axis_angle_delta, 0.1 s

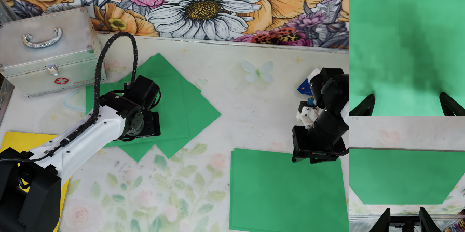R 349 -295 107, -25 0 -97, 0 -100 0, 40. L 427 136 20, 23 5 -97, 21 -98 0, 91. Camera 149 3 772, 40 3 -92, 8 -100 0

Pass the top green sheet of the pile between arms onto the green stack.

right gripper: 4.0
left position: -0.8 0.4 -0.7; rotation: 0.32 0.95 -0.01 1.7; gripper: 8.0
